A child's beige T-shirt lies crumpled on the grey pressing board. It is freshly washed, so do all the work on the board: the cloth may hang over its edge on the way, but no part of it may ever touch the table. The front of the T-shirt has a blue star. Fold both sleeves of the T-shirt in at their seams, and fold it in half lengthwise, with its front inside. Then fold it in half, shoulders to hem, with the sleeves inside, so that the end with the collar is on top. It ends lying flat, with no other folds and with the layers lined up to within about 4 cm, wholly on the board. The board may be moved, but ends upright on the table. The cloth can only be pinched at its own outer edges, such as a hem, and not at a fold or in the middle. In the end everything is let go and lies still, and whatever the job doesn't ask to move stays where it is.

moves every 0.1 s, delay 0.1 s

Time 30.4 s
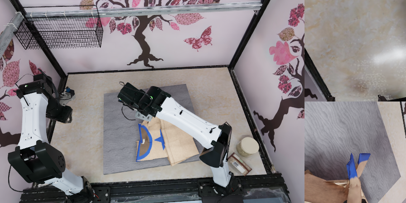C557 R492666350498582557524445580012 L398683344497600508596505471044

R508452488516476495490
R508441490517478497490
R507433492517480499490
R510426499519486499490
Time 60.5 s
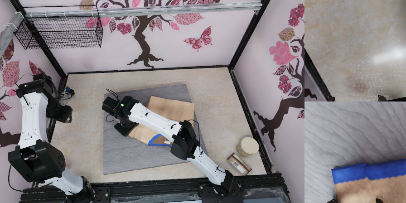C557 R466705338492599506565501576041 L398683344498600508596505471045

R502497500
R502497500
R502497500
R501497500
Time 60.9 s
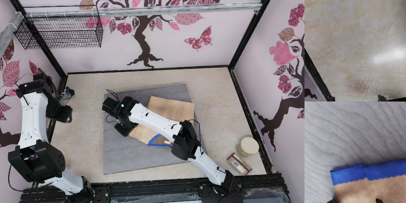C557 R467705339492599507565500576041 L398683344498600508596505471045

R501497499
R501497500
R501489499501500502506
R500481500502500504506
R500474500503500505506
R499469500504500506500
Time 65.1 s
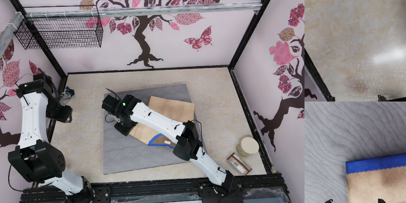C557 R466701338489599507559500581046 L398683344498600508596505471045

R498511499
R499503500
R499500500
hold
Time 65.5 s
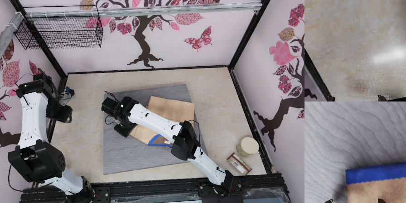C557 R466704338491599506558500581046 L398683344498600508596505471045

hold
hold
hold
hold
R501499499500499500484
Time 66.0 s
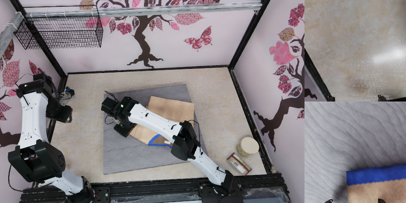C557 R466704338491599506558500581046 L398683344498600508596505471045

R500499498500499500484
R500498499500499500475
R499497499500499500484
R499497499500499500475
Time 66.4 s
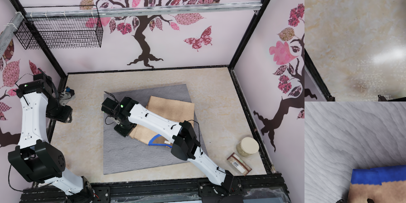C557 R466704338491599506558500582018 L398683344498600508596505471045

R499497499500499500482
R503488502502498505489
R508480504503497510489
R513467506501495510489
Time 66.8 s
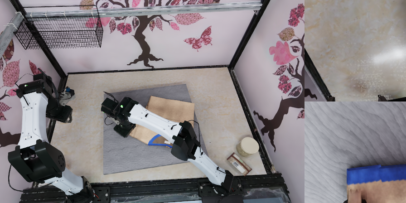C557 R466704336490599506555501583012 L398683344498600508596505471045

R513453511500495512490
R510449516502495515490
R515452513503496516490
R512462505503496512490
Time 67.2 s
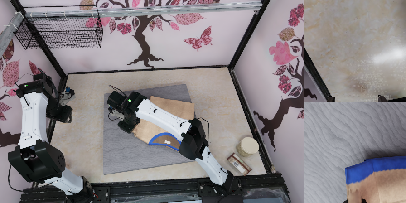C557 R470695340480598504552507585012 L398683344498600508596505471045

R505471502503497510490
R498483503503498507490
R499492503502499504490
R501493503502500503490
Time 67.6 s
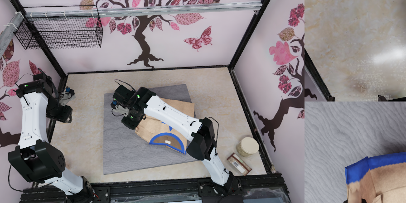C557 R471690339474596504549509587012 L398683344498600508596505471045

R501492503502501503490
R501491503502501503490
R501490503502501503490
R501492503
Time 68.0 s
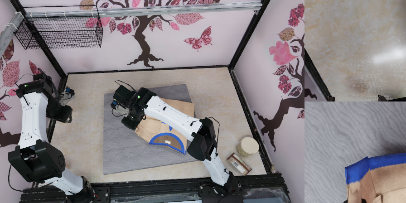C557 R471688340472596506548509587012 L398683344498600508596505471045

R501497502
hold
R500503500
R500503499
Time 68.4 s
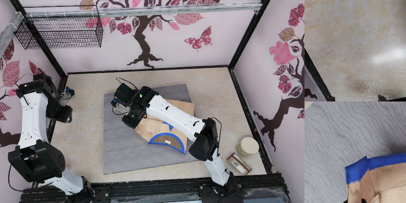C557 R472687340471595507549509587012 L398683344498600508596505471045

R500503499
R500503499
R500502500
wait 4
R504498500505497494490
R509495501510494489490
R513492502515492485490
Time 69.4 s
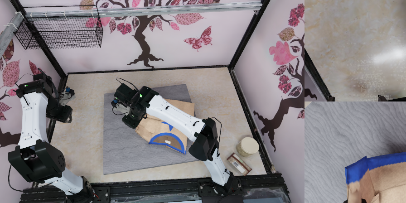C557 R473686341472596508548506587012 L398683344498600508596505471045

R516493503518490481490
R519494502519489479490
R521492504521490479490
R523488507522490480490
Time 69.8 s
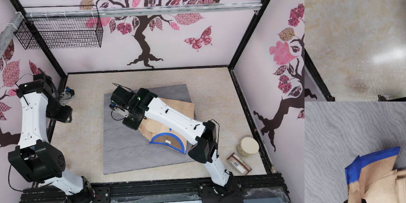C557 R476683340484596523539485591012 L398683344498600508596505471045

R525483507523490481490
R530474507524489482490
R532464508526488484490
R534452510527486488490
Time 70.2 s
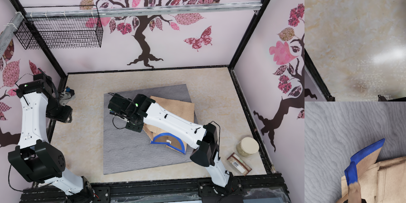C557 R482681341496592539524463590012 L398683344498600508596505471045

R534445512527484491490
R533435513525484494490
R531429514523484495490
R527425514522486496490
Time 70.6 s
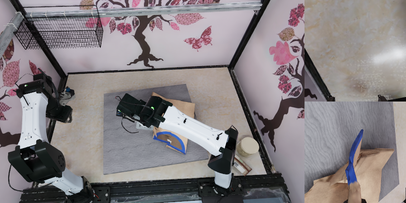C557 R491664342491582557508444582012 L398683344498600508596505471045

R527424515521489496490
R519443512517493496490
R515465506511497496490
R512485503506499495490
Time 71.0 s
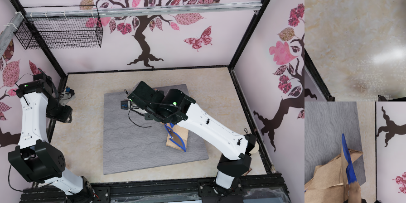C557 R496647345485572567500432573012 L398683344498600508596505471045

R508492503504500496490
R507492504504501498490
R506491504504502499490
R505492503504502499490
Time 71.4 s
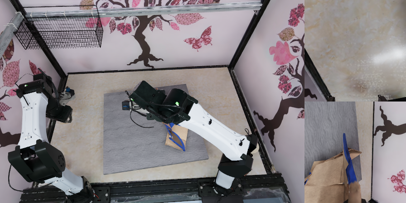C557 R497647345486572568497431573012 L398683344498600508596505471045

R504493502503501500490
R502496501
R501497500
R501498500
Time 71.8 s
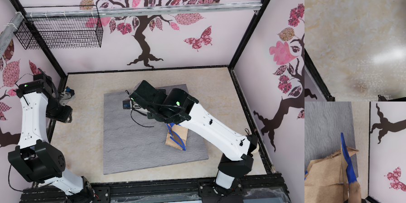C557 R498646346488571570497430571012 L398683344498600508596505471045

R500498500
hold
hold
hold
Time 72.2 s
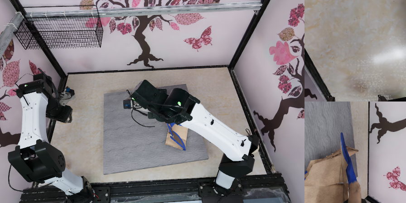C557 R498645346487570570498429571012 L398683344498600508596505471045

hold
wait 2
R503477504507500500490
R507454508514500500490
R513435513521501499490
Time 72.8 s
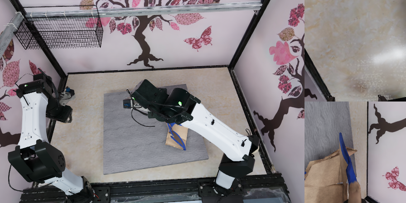C557 R499639347485566574500425567012 L398683344498600508596505471045

R516435517524501496490
R518444521524502492490
R518446526524502492490
R521440528526501495490
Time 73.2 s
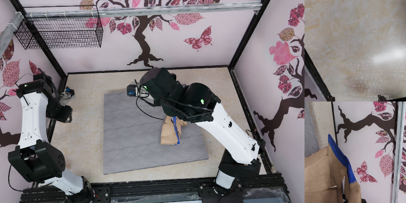C557 R504620352486547587499412547012 L398683344498600508596505471045

R524432527529501498490
R530428529529500500490
R530427532528500500490
R529433539525499500490
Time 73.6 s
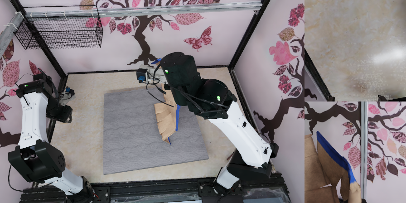C557 R516601362489523597500403523012 L398683344498600508596505471045

R525441541523496499490
R520450538520494499490
R514458534518493499490
R508465532516492499490
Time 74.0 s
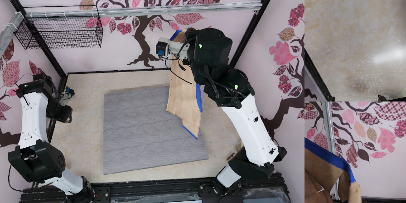C557 R530586374494504600499400504012 L398683344498600508596505471045

R499476525511492499490
R501479527510492499490
R504479528511492500490
R512478533512493500490
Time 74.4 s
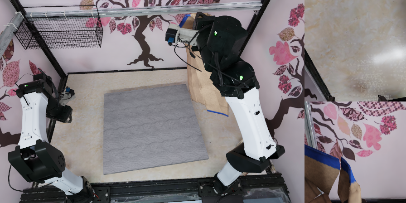C557 R535580382492496600498400496012 L398683344498600508596505471045

R506482526510493500490
R505481527511493500490
R507482528512492500490
R514481532514494500490
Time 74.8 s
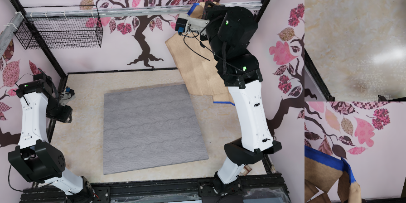C557 R542576390491488599498401488012 L398683344498600508596505471045

R510484527512494500490
R504485524512493500490
R501486520512493499490
R503486518512494500490
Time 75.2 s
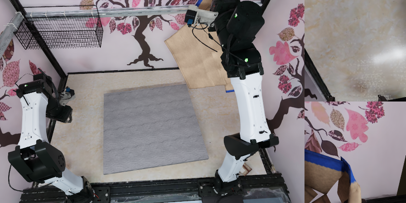C557 R549574398491481598499402481012 L398683344498600508596505471045

R502488517511495500490
R499494518509495499490
R497499519507495499490
R497502519505495499490
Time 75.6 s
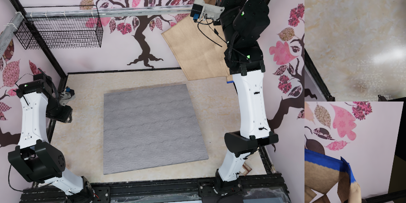C557 R553570400490472595499404472012 L398683344498600508596505471045

R498502518505496499490
R498502517504496499490
R498502517504496500490
R497503515503496500490
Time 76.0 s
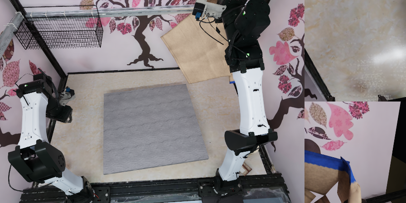C557 R554570403489469595499405469012 L398683344498600508596505471045

R495501512503496500490
R494499508503496500490
R493498506503496500490
R494498505503497500490
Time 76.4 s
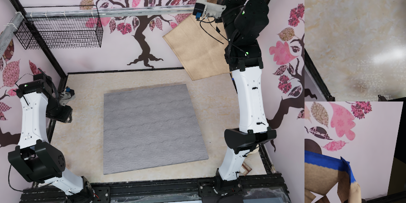C557 R555571404488469594499405469012 L398683344498600508596505471045

R494498506503497501490
R495499505503498501490
R496500504
R497500501
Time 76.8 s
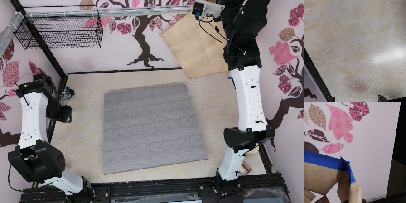C557 R554570406487467593500406466012 L398683344498600508596505471045

R498501501
R498504502
R499505503
R499505503
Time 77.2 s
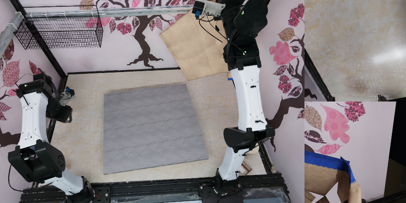C557 R554570406487465593500406465012 L398683344498600508596505471045

R500504502
R500503501
R500503501
hold
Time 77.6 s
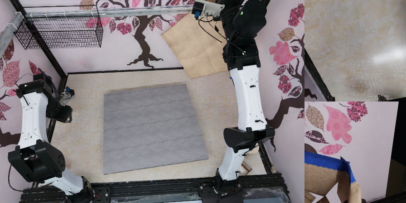C557 R553570406487466593500406466012 L398683344498600508596505471045

hold
hold
hold
hold
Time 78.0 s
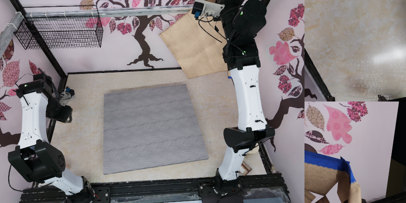C557 R553570406487466593500406466012 L398683344498600508596505471045

hold
hold
hold
hold
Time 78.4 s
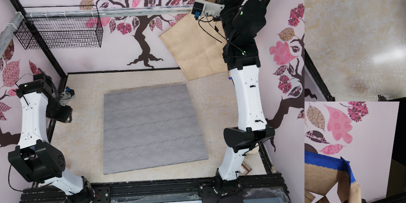C557 R553571406487466593500406466012 L398683344498600508596505471045

hold
hold
hold
hold
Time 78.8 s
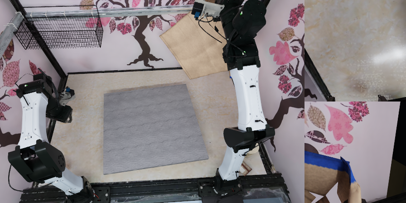C557 R553571406487467593500406466012 L398683344498600508596505471045

hold
hold
hold
hold
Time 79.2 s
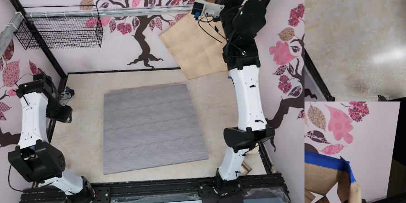C557 R553571406487467593500406466012 L398683344498600508596505471045

hold
hold
hold
hold
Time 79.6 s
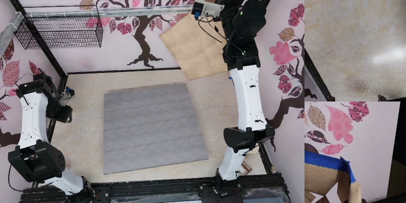C557 R553571406487467593500406466012 L398683344498600508596505471045

hold
hold
hold
hold
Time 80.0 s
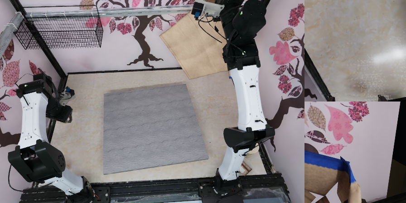C557 R553571406487467593500406466012 L398683344498600508596505471045

hold
hold
hold
hold
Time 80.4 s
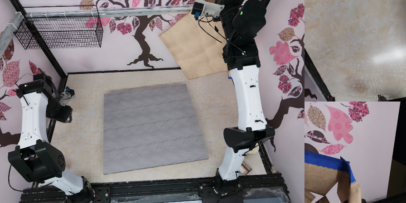C557 R553571406487467593500406466012 L398683344498600508596505471045

hold
hold
hold
hold
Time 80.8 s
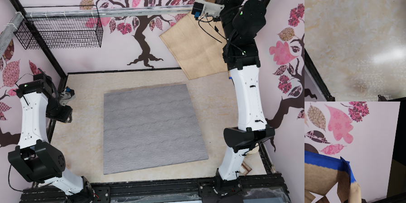C557 R553571406487467593500406466012 L398683344498600508596505471045

hold
hold
hold
hold
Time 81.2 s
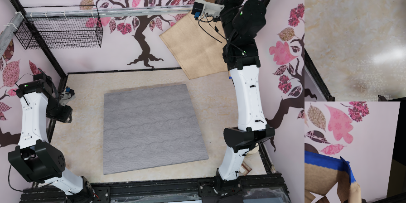C557 R553571406487467593500406466012 L398683344498600508596505471045

R490500489496500500490
R479501479492500500490
R471501469488500500490
R480497472491501500490
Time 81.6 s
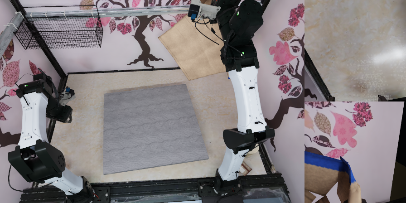C557 R546572402483473595501404473012 L398683344498600508596505471045

R486500471492503500490
R486509475490505500490
R480516475488505499490
R483515483490504499490
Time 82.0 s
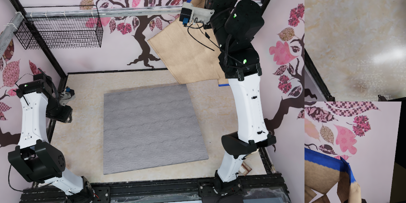C557 R538570390482479596502402479012 L398683344498600508596505471045

R486519484489504499490
R487522483487504499490
R482525479485503499490
R485521483488502499490
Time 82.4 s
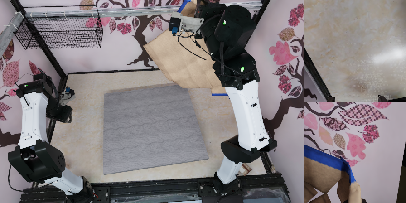C557 R530575383481490598499401489012 L398683344498600508596505471045

R487521482488501500490
R486526483487500500490
R482528478486499501490
R485521481489499501490
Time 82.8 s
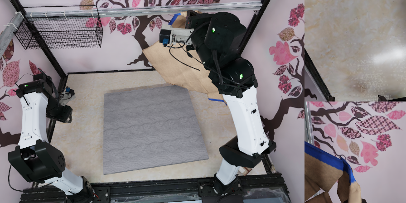C557 R523581375477501597498400500012 L398683344498600508596505471045

R487524482489501501490
R486528483488503501490
R480532480487503501490
R485526485490503501490
